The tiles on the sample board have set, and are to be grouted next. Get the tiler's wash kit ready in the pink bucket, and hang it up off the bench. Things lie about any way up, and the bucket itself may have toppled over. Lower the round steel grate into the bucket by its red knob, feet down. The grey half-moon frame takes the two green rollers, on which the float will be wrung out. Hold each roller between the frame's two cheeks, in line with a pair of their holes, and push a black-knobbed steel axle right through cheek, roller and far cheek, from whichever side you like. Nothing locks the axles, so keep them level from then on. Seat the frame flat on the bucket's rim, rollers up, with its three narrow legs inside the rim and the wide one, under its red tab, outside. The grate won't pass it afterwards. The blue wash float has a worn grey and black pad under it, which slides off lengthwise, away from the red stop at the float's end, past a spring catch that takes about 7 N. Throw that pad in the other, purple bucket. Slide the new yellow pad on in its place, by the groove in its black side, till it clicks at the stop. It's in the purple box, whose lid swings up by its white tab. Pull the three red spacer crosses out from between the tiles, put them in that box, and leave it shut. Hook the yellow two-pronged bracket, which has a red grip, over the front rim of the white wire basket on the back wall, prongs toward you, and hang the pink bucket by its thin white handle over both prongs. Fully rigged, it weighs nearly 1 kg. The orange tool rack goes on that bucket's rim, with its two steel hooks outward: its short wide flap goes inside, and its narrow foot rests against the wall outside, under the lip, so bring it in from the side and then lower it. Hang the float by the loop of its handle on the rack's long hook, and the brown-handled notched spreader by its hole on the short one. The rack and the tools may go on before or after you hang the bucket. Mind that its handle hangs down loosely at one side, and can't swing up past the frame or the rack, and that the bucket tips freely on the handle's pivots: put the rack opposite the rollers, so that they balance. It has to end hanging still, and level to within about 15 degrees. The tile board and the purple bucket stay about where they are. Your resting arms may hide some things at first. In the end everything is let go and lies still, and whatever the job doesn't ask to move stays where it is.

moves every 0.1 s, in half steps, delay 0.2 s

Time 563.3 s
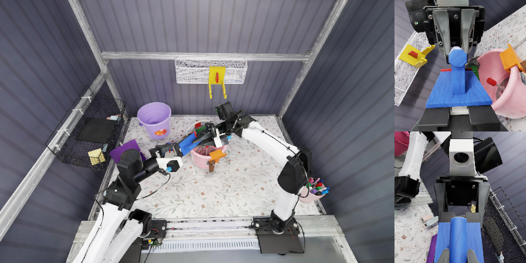C550 R497633345415506448464420548016 L482637342572514568532581450055

R498496496
R498496496
R498496496
R498496496
R498496496
R498496496
R500498497
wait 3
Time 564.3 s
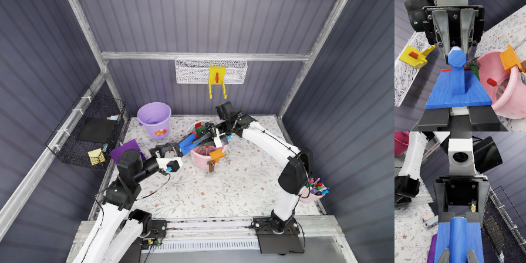C550 R497633345415507448464420548016 L482637342573513567531581450055

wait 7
R500500500
hold
hold
hold
hold
hold
hold
L498500499
R502500501 L497498495
R500500503 L493498492
R502502504 L491496488
R503502505 L491496485
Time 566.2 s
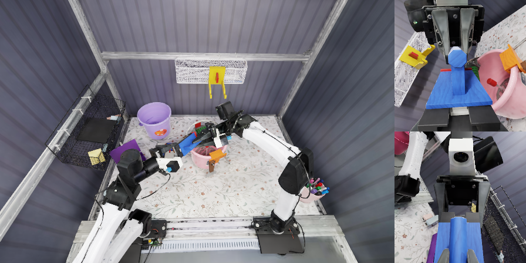C550 R497633345415508449464420548016 L482637341573513567531581450055

R504506508 L490498484
R506508512 L488500483
R508510516 L488502480
R508510519 L486500482
R508512522 L486502482
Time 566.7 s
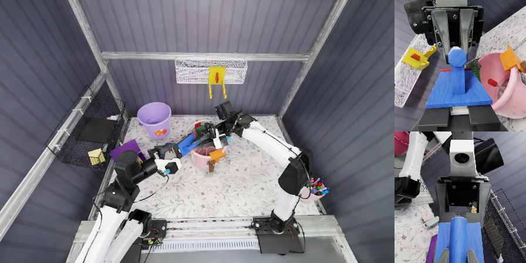C550 R497632343415509447463419546016 L481636340573512567531582452055

R512514527493504499490 L486502482
R512516530493504499490 L485502480494500501490
R515516532493504499490 L484500478
R517516536493506499490 L484500475
R520516539493506499490 L483500474493498499490
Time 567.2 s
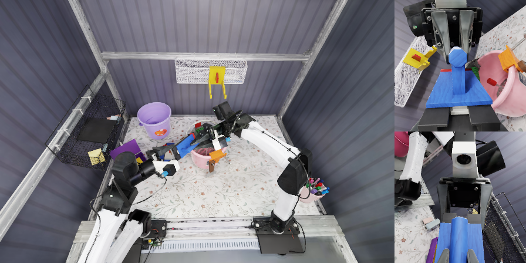C550 R495631341417509446463418544016 L480635338574512567530582452055

R525516540493508499490 L484504472491498498490
R527516544493508499490 L481502470491498498490
R529518548493510499490 L479502468490498500490
R532520553493512499490 L477502467490496500490
R536522558492514497490 L477504467488496499490
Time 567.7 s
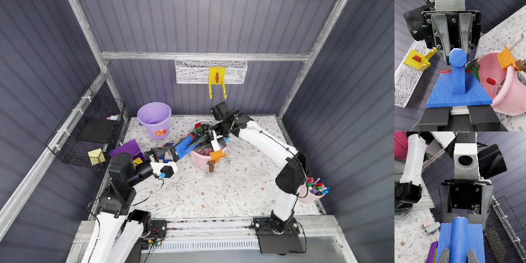C550 R494631339418508443462418543016 L479635336574512566529583452055

R537522562492516497490 L476504466488494499490
R540524569492518494490 L475504467487492497490
R544526573492520494490 L476504466487492497490
R547526580492524491490 L474504465487490497490
R549528584492526491490 L473506466485490496490
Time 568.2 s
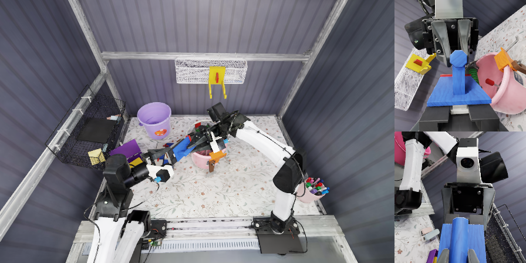C550 R492630336421506438462417541017 L477633332577511563527584453056

R551528588493528489490 L472506465485488496490
R551530594493530489490 L470506467484488495490
R553530598493530489490 L469506465482486496490
R553530600494532488490 L466506463481486495490
R555532604493532487490 L461508462481486495490
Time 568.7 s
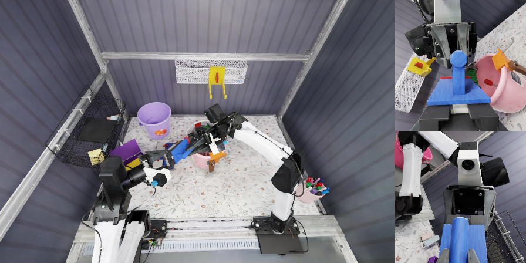C550 R492630333424504436462416540017 L476632329578512562524585454056

R554532606493534487490 L458510459481486492490
R556534610493536487490 L458510457482484491490
R557534608492536484490 L457510454480484487490
R557532608492536484490 L457506451479482481490
R559526610494536485490 L457500451482482478490
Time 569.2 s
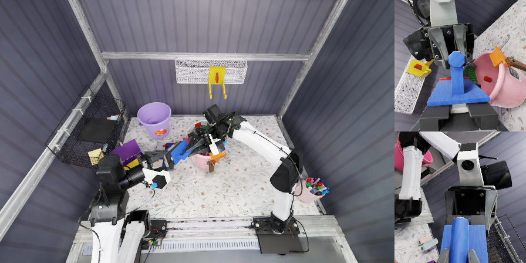C550 R491630332425503434463416539017 L475632328578516561518587455056

R561526617492538484490 L466500456481478475490
R500500500500500500490 L500500500500500500490
R500500500500500500490 L500500500500500500490
R504500508 L501512511
R503500505 L501512511
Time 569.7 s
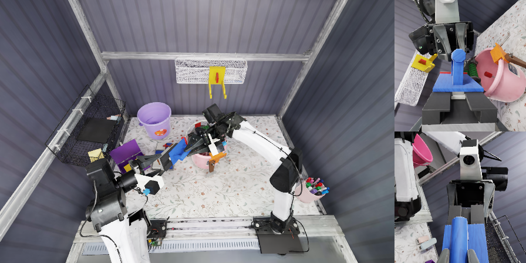C550 R491629332425504434463415537017 L470630324575514564521587456056

R502500504 L498512509
L499508504
L498502499498500499490
L498498496
L501498496
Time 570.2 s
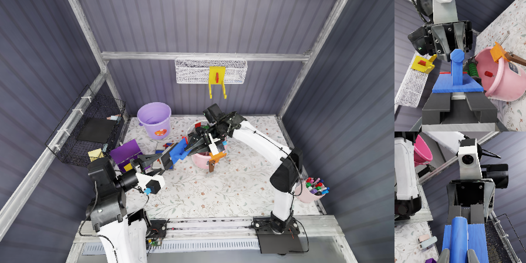C550 R491629333424504435463415538017 L471630324576515564519588457056

L501500496
R502502504
R502502504
R502502504 L502502497
R502502504 L504502498
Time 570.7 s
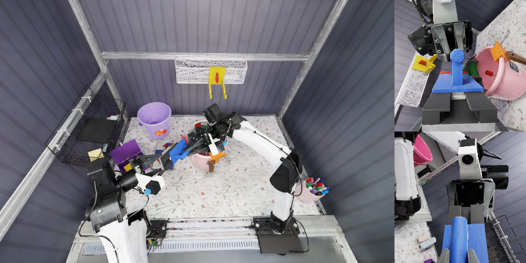C550 R491629333424504435464414537017 L471630324575515564518589458056

R502502504 L504502498
R502502504
R502502504
R502502504
R503502502
R502502504
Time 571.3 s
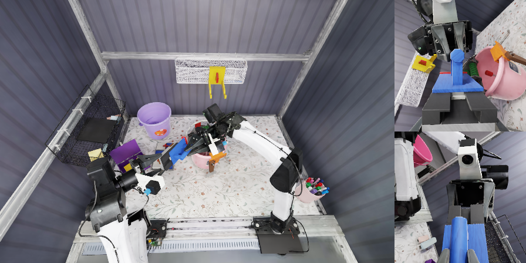C550 R491629333425504435463415538017 L471630324575515564519588457056

R502504504
R502504504
R500504503
R502502501
R500500500
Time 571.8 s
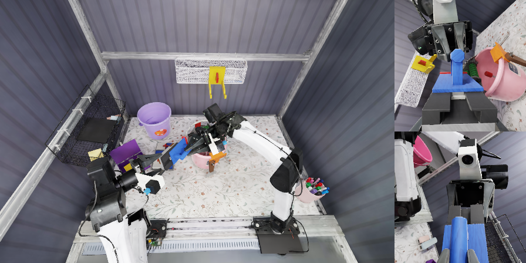C550 R491629333424504435463415538017 L471630324576515564520588457056

hold
hold
hold
hold
hold
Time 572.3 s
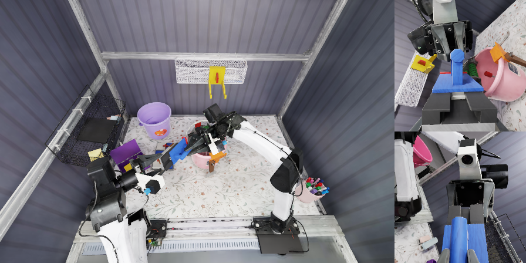C550 R491629333424504435462416539017 L471630324576515564520588457056

hold
L498500499502500501524
L498500499502500501524
L500500497502500501522
R501496498
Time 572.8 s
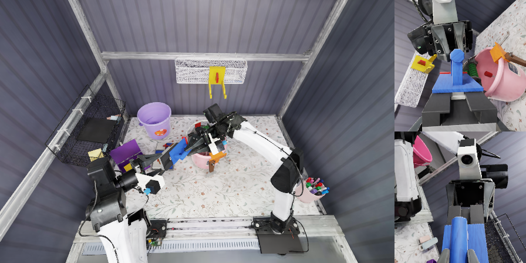C550 R491629333424504435462416539017 L471630324576515564519588457068

R501494498
R501494498
R501494498
R501496498
R501496498
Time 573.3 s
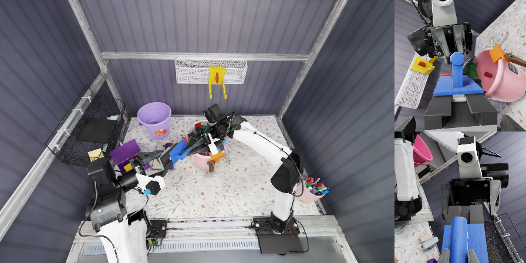C550 R491629333424504435462416539017 L471630324576514563519588457079

R501496498
R501496498
R501496498
R501496498
hold
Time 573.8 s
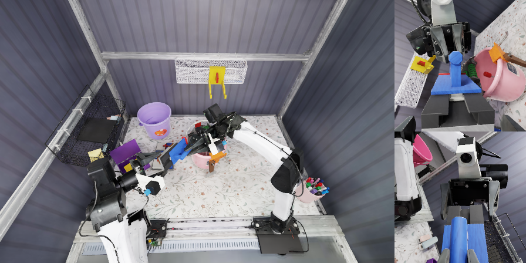C550 R491629333424504435463416539016 L471631324576515563519588457079

hold
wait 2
R510490497505502504490
R518482499511506506490
R532486507519516508490
R541492519525526507490
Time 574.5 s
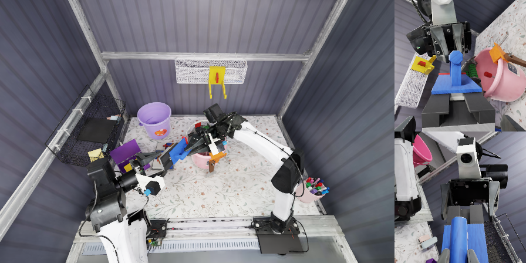C550 R491629332424504435463415538016 L471630323576515563519588457079

R549504531529538505490
R550506547532546507490
R550510549532550507490 L501498508503504502493
R549508551533552510490 L500496516508506506493
R549508551531552512490 L501494534514514511500
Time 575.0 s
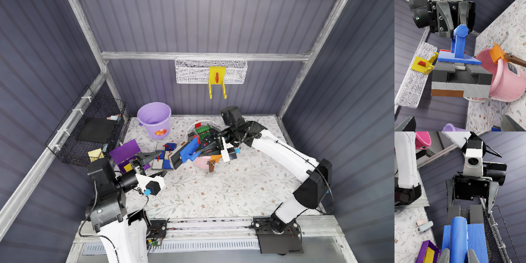C550 R502628331414509449471410532016 L471630324576515564519588457078

R549508551532554515490 L502496552519518515500
R550506552532554515490 L510498569526522518500
R552502551532554515490 L517500579535522520500
R552498551530554513490 L531502580542524521500
R552498551530552513490 L540502582546522519500
